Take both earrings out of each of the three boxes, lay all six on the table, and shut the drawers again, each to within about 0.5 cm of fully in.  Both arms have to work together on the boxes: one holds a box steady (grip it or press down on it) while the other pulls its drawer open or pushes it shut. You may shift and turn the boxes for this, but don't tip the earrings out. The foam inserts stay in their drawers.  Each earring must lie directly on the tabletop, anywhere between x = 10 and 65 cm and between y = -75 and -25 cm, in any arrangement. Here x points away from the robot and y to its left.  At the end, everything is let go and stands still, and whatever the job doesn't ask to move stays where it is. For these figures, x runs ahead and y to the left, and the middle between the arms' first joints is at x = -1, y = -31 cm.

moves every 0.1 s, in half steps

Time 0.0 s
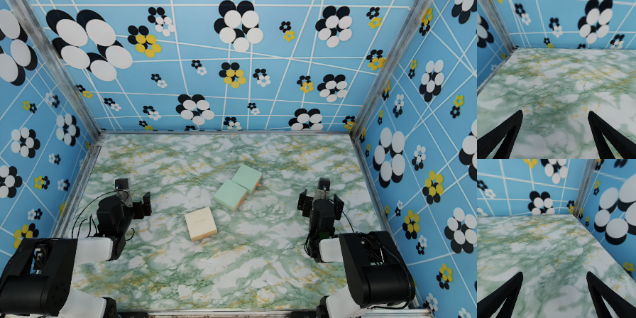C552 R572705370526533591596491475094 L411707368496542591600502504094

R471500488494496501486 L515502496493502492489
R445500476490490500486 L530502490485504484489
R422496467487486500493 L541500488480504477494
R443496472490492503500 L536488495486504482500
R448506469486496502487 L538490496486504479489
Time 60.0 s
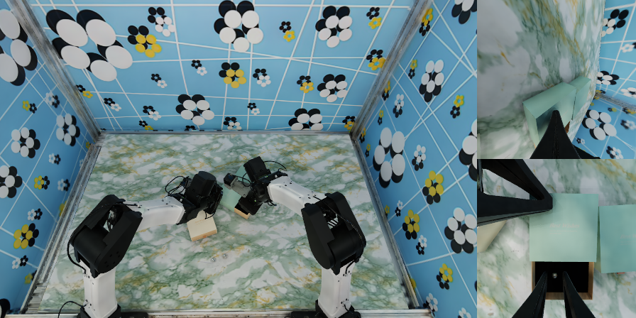C552 R507719365466592521553500585023 L485717377537568564537426557000

R498512499 L496510492
R500512497 L496512492
R500510497 L496512492
R501508498 L495510494
L495510494
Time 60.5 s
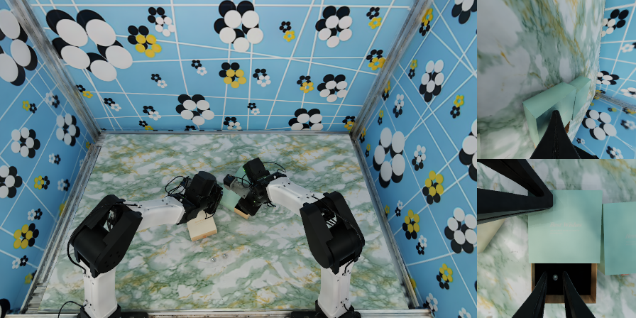C552 R506720364467592521554500584023 L485717377537568564537426557000

L495510494
L498510493
L496512492
L496510492
R500500500498498499483 L495510494
R498500499498498499483 L495512494
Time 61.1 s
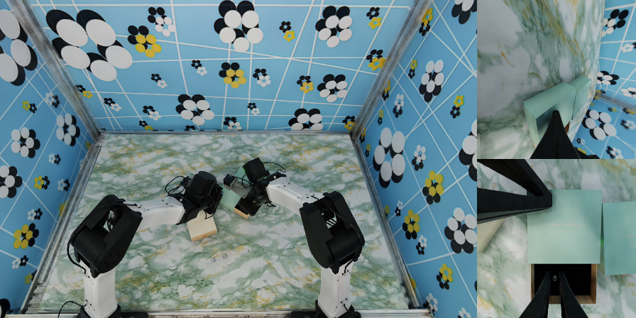C552 R506720364467592521554500584010 L485717377537568564537426557000

R498500499500498500493 L496510492
L496510492
R498488499 L496510492
R498482499 L495510494
R498458499 L495510494
R499434502 L495512494
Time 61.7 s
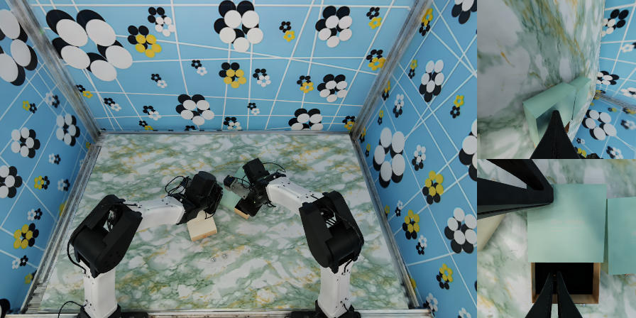C552 R507720364468593519554501584006 L485717377537568564537426557000

R496434505 L496512492
R496444505 L496510492
R497458500 L498510493
R497466500 L496510492
R498466503505500504500 L496512492
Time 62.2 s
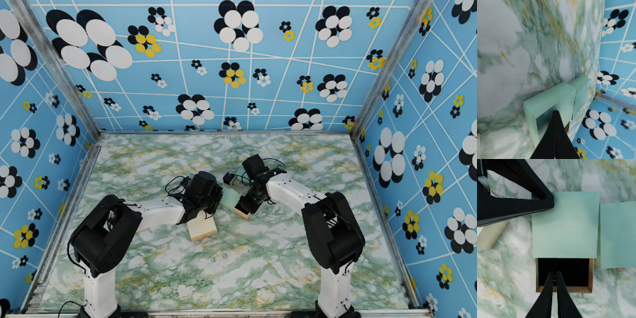C552 R507717363469593518554502584006 L485717377537568564537426557000

R496466505506500505500 L495512494
R495466506506500505500 L495510494
R495474506505500504500 L495510494
R496488505 L496510492
L496510492
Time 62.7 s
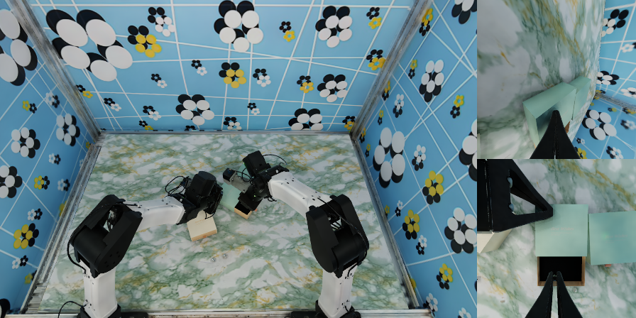C552 R506712365467592521554500584006 L485717377537568564537426557000

R501506496 L496510492
R500506497 L495510494
R500506497 L495510494
R501506498 L495510494
R498506499 L496510492
R498506499 L496510492
R498506499 L496512492
R498506499 L495510494
R500504500 L495512494
R527502488502500504500 L495510494
R555500476506500509500 L496510492
R572496471507500510500 L496510492
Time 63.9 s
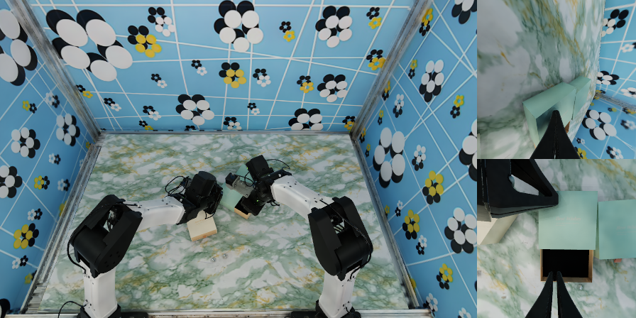C552 R510715360467592519554503584006 L485717377537568564537426557000

R571486486514500515500 L496510492
R554482498520498517500 L495510494
R536502499515496514500 L495510494
R524516498511494508500 L496512492
R511540506510496507500 L496512492
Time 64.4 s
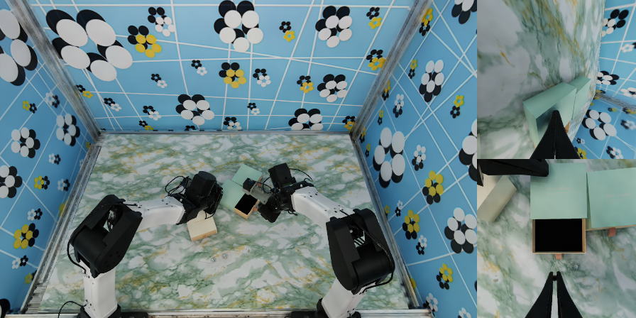C552 R520716357461589523555502584006 L485717377537568564537426557000

R505564506509496504500 L496510492
R504556508508498503500 L495510494
R503546512 L496510492
R505526514506500502500 L496512492
R505514514506500502500 L496510492
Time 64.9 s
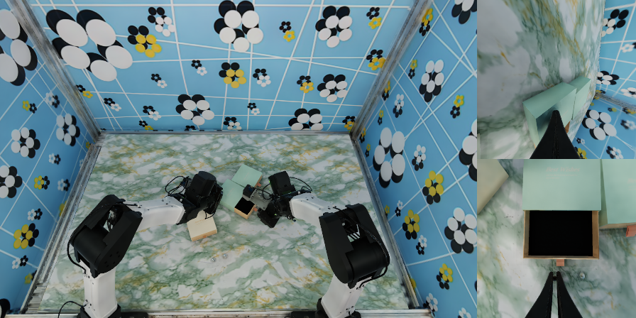C552 R520723357459588525553501585006 L485717377537568564537426557000

R507514508 L495510494
R509514502500500500526 L495510494
R508514499500500500526 L495510494
R510510497498500499515 L496510492
R510506497 L496510492
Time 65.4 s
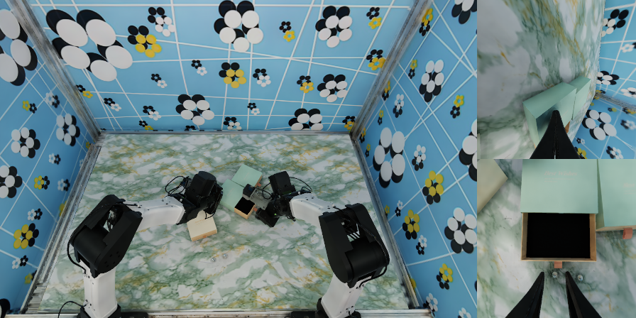C552 R520723358459587526553500585032 L485717377537568564537426557000

R495498506 L496512492
R481490516 L495510494
R464490528 L495510494
R451492536 L495510494
R449498532 L496510492
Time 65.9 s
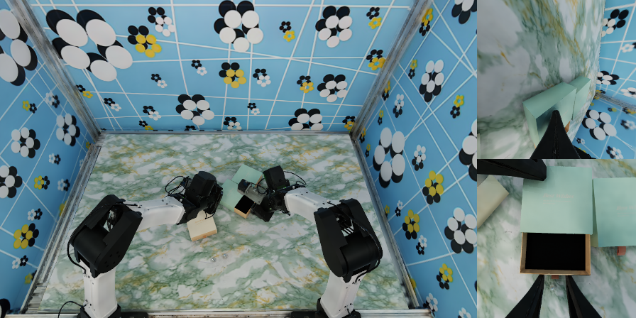C552 R515722362458587526552500586032 L485717377537568564537426557000

R457502528497506498500 L496510492
R465500524498506499500 L496510492
R478500519498506499500 L495510494
R481500516 L495512494
R482498517 L496510492
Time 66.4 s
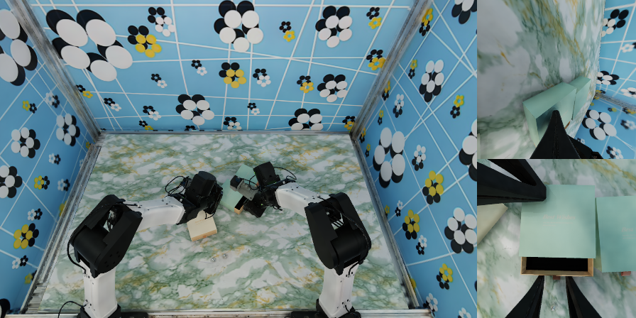C552 R509722366458587525552501585032 L485717377537568564537426557000

R480498517 L498510493
R480498517 L496510492
R481498518 L495510494
R481498518 L495510494
R482498517 L495510494
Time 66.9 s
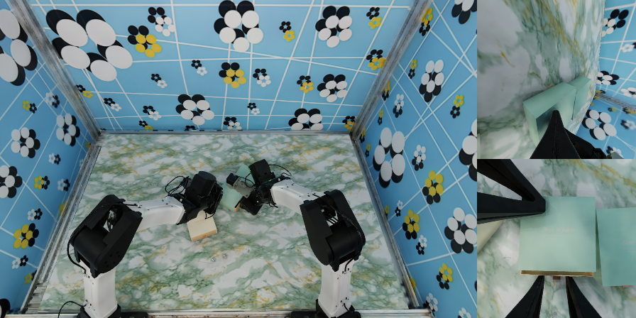C552 R506722367458588524552501585032 L485717377537568564537426557000

R488500513 L496510492
R492500511 L498510493
R494498508 L496510492
R496498509 L496510492
R496498509 L495510494
R496498509 L495510494
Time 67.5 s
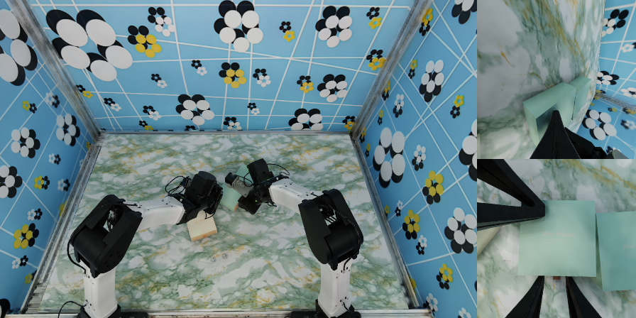C552 R505722368459588524553501585032 L485717377537568564537426557000

R497498508 L495510494
R498498506 L496510492
R498498506 L498510493
R498498506 L496510492
R496498505 L495510494
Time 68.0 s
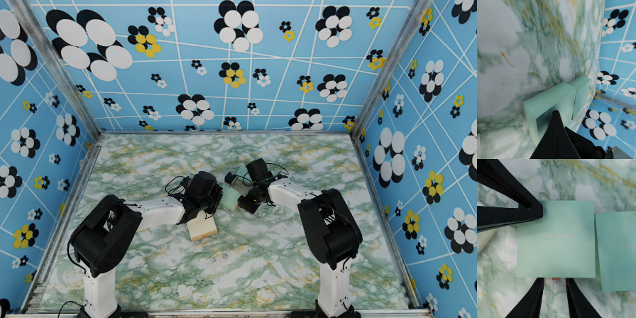C552 R505723369460588525554501584032 L485717377537568564537426557000

R496498505 L495510494
R496498505 L496510492
R498498503 L498510493
R498498503 L496512492
R498498503 L495510494
R498498503 L495510494
R508486496 L500480497501500498500
R520476490 L503450502508500493500
R521474488 L505444504510500493500
R532440481507500508500 L505408506517500488500
R540408473509498514500 L507370508524500481500
R544412475509498514500 L511364516528500479500
R540434483506498512500 L524358528534500475500
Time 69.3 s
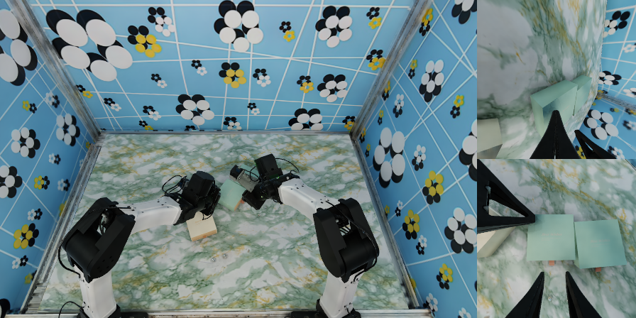C552 R508709370454582533555497583032 L483714374536570562539428558000

R546478495496494505500 L536366542534500475500
R558506506492492501500 L540376550530498477500
R570512523490492500500 L556380572528496479500
R572512537492490501500 L570394587524496481500
R565514536492488501500 L572418587519494484500
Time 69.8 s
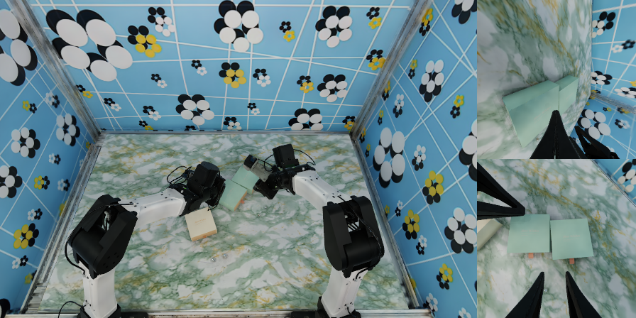C552 R519707379452580535555496583032 L489709382536568564537427557000

R550520517490488500500 L570432577517494488500
R534522501489488502500 L562428567517494488500
R523522490489488502500 L558420563519496484500
R515520486489490502500 L551416558520496483500
R515518486489492502500 L546414555520496483500
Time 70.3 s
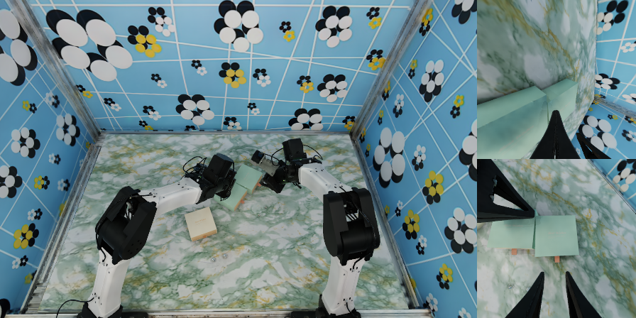C552 R524709384450580533551496586032 L496713389533572562538430561000

R518516486489494502500 L543414550520496483500
R516520485489496502500 L537410540523496482500
R513524482489496502500 L532408534524496481500
R510528483490498503500 L530406530524498481500
R509528484490498503500 L530404533526498479500
